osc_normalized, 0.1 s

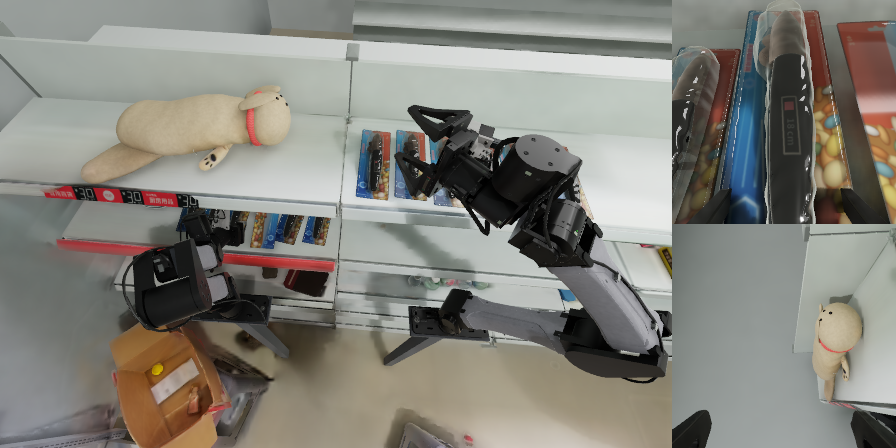R 176 -94 504, 72 69 0, -3 3 -100, 91. L 259 351 35, 81 -6 -58, -7 -100 0, 61. Camera -195 4 842, 51 3 -86, 7 -100 1

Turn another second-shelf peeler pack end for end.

[0.000, 0.000, 0.000, 0.000, 0.000, 0.000, -1.00, -0.007, 0.000, -0.023, -0.008, 0.023, 0.003, 0.56]
